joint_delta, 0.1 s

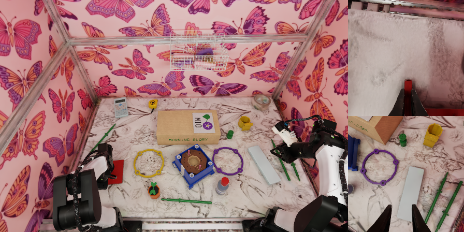R joints -30 71 63 -64 -30 -52, 261 -351 181, 47 31 -83, 48 -87 -6, 30. L joints 13 82 34 -37 -30 -82, 186 430 15, -5 50 -86, 99 10 0, 9. Camera -128 62 880, 64 1 -77, 0 -100 -1

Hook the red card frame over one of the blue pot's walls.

R573418429543480477501 L500500500500500500491
